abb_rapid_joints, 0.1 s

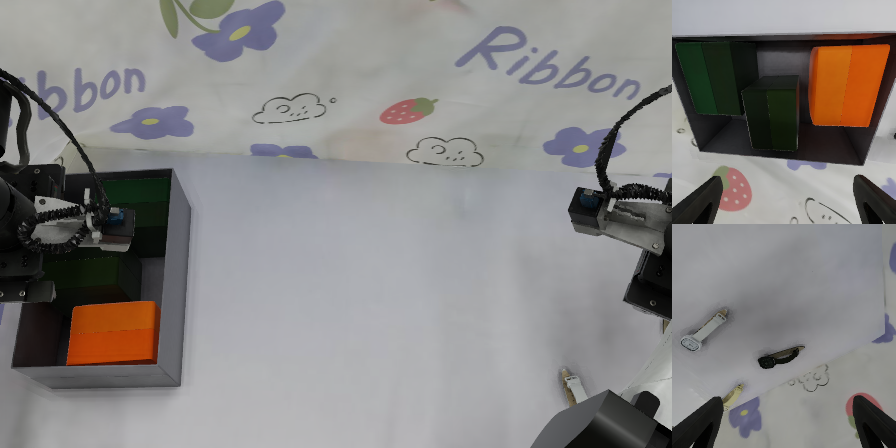R joints -34 89 92 -81 0 -99, 252 -401 218, 15 -11 -98, 89 -41 18, 93. L joints 5 80 85 -87 0 91, 245 253 221, 13 1 -99, -99 -8 -13, 93. Camera -12 -66 826, 44 2 -90, 4 -100 0
T_ROB_R: MoveAbsJ [-34.4,89.3,91.6,-81.5,0.0,-99.3], vmax, fine, tool0;
T_ROB_R: g_MoveTo 92.9;
T_ROB_L: MoveAbsJ [5.5,80.1,84.5,-87.0,-0.1,90.6], vmax, fine, tool0;
T_ROB_L: g_MoveTo 93.3;

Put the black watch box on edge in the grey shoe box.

Stop;
